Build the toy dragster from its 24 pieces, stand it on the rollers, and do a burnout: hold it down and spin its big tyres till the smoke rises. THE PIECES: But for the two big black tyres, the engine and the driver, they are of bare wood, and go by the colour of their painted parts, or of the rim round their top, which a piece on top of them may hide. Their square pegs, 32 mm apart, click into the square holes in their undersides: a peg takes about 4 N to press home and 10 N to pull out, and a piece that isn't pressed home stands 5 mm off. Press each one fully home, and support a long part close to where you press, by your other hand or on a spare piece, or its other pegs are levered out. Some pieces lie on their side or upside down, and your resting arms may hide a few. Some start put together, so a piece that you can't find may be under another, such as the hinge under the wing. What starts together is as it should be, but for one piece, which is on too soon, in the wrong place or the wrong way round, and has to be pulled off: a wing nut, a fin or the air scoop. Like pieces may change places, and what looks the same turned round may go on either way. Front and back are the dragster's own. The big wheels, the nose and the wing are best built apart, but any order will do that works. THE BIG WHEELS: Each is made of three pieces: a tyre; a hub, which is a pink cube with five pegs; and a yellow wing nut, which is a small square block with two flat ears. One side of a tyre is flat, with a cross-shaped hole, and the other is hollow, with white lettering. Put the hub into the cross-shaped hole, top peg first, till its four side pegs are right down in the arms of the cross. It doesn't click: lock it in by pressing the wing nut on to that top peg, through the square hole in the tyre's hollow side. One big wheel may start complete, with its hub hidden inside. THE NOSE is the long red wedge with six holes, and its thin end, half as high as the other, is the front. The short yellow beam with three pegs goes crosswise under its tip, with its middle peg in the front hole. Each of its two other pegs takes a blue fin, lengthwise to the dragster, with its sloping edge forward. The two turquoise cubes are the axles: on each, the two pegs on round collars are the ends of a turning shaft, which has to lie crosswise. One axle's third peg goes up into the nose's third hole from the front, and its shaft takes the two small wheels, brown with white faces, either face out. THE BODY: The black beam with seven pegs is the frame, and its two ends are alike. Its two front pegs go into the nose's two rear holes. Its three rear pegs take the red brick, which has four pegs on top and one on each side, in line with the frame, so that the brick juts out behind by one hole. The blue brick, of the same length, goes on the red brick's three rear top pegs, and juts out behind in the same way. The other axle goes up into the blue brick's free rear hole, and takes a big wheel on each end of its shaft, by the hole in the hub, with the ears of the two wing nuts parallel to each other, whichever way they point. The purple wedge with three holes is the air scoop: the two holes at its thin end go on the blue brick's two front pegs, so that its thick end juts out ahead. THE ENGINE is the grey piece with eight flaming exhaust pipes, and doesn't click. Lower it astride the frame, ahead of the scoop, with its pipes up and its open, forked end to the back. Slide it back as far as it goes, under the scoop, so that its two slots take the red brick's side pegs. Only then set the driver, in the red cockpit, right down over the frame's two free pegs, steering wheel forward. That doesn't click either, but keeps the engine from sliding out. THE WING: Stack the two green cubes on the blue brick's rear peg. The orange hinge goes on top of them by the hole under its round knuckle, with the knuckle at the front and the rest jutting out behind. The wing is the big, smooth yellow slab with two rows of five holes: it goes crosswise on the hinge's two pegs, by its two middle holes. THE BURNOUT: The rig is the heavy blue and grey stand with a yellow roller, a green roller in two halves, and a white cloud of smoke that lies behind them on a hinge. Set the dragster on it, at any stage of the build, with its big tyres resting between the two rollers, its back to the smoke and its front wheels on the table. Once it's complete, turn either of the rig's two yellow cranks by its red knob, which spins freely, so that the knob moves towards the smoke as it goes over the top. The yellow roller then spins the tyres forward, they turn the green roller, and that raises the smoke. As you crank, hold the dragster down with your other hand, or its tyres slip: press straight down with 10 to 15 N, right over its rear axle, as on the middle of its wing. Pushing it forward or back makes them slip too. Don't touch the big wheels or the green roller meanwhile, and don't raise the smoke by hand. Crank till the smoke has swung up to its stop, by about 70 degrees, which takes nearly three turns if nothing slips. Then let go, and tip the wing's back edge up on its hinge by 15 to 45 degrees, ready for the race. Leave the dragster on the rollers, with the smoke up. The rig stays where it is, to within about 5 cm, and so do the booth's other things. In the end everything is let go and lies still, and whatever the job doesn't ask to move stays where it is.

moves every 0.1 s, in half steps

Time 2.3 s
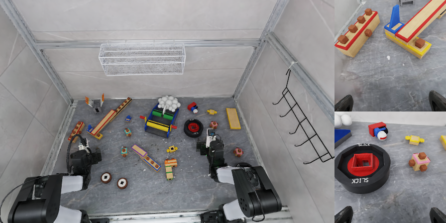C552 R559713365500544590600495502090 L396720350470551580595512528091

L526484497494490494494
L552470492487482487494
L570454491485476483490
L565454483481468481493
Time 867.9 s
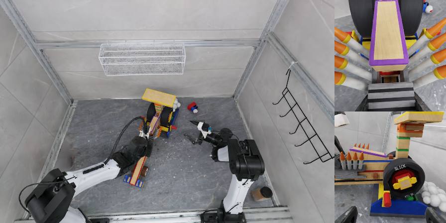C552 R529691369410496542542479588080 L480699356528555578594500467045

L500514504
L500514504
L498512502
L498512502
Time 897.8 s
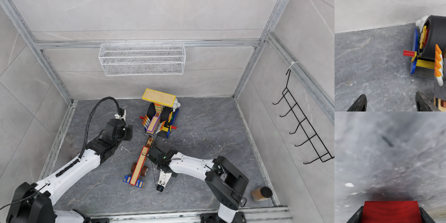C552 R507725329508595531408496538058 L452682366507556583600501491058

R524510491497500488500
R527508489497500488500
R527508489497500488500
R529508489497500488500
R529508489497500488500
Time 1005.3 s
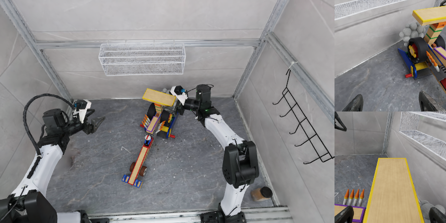C552 R501660390409519537534482592089 L424663369556532577581501441067

R496510506 L504514500492502496500
R496510506 L502514500492502496500
R496510506 L502514500492502496500
R498508504 L504514500492502496500
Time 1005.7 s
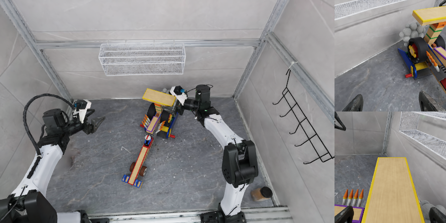C552 R500661390409519537534482592089 L424663369556532577581501441067

R500504502 L504514500492502496500
L504514500492502496500
L502514500492502496500
L502514500492502496500
L504512500494502496500
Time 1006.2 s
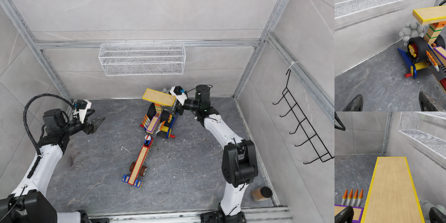C552 R500661390409519537534482592089 L424663369556532576581500441067

L504510500494502496500
L504510500494502498500
L502510500494502498500
L502510500494502498500
L502510500
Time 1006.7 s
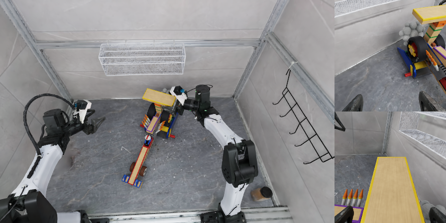C552 R500661390409519537534482592089 L424664368556533576581500441067

L502508502
L502508502
L502508502
L502508502
L504508502
L502508502
L502506500
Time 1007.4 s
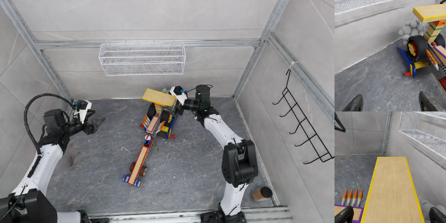C552 R500661390409519537534482592089 L424664369556534576581499441067

hold
hold
hold
hold
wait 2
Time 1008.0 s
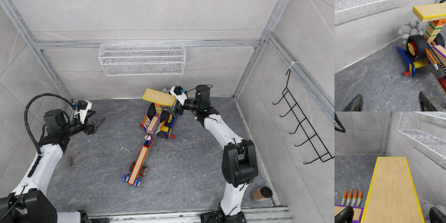C552 R500661390409519537534482592089 L424665368556534575580498441067

hold
hold
hold
hold
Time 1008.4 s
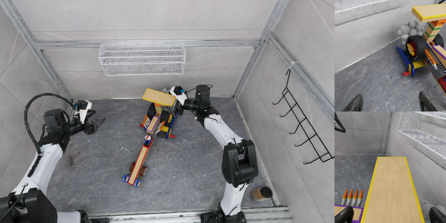C552 R500661390409519537534482592089 L424665368557534575580498440067

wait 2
R500500500500500500494
R500500500500500500494
R500502500498500500488
R500500500500500500488
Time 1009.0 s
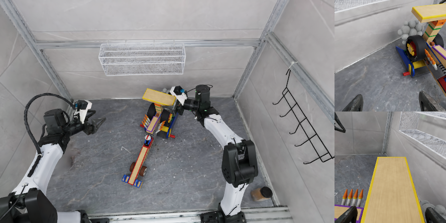C552 R500661390409519537534482592077 L424665368557534575580498440067

R500502500500500500488
R500502500500500500488
R500502500500500500488
R500502500498500500488
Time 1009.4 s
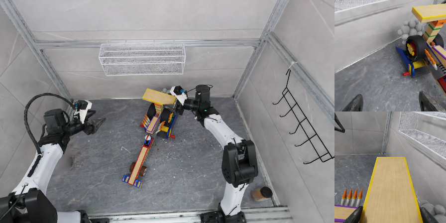C552 R500661391409518538535482592063 L424665368557534575580498440067

R500502500498500500488
R500502500498500500494
R498502500498500500494
R498502498504500498494
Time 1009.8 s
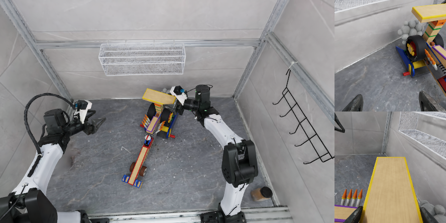C552 R500661391409518538535482592063 L424665368557534575580498440067

R498500498510500496504
R498498496518500493500
R498498494529500489500
R496496492537500486500
R496496490543500484500
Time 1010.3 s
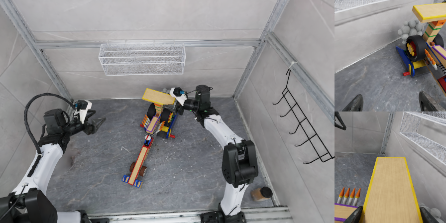C552 R500660390409517538533472590063 L424665368557534575580498440067

R497494488545502482500
R495496488547504482500
R495496488545504482500
R495496488543504482500
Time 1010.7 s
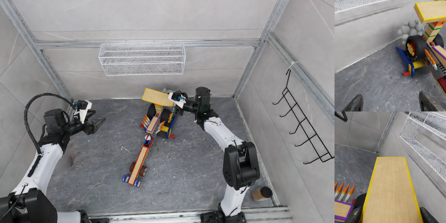C552 R500660389410515541530453583063 L424665368557534575580498440067

R494498490539504484500
R496498490535504484500
R496500492531504485500
R496500492525504487500
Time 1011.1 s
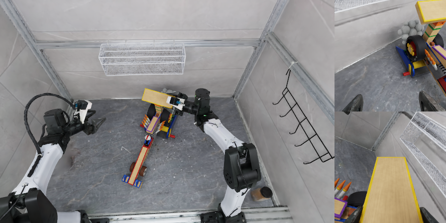C552 R499659388411514543527441576063 L424665368557534575580498440067

R496500494518504491500
R498502494512504493500
R498502496510504494500
R498502496508504494500
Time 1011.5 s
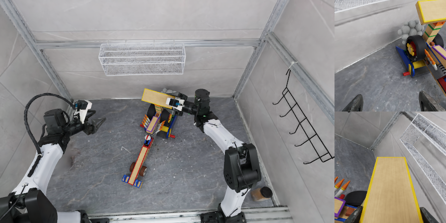C552 R499659388411514543526437573063 L424665368557534575580498440067

R498502496506504494500
R500502496506504494500
R500502496506504496500
R500502496504504496500
R500502496504504496500
R498502496504504496500
R498502496504504496500
R500502496504504496500
R500502496504504496500
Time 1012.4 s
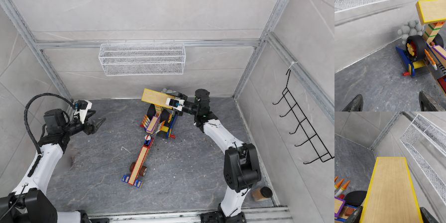C552 R499659388411513543526437573063 L424665368557534575580498440067

R500500494504500498527
R502500492502496498527
R504500492502496498517
R502500492
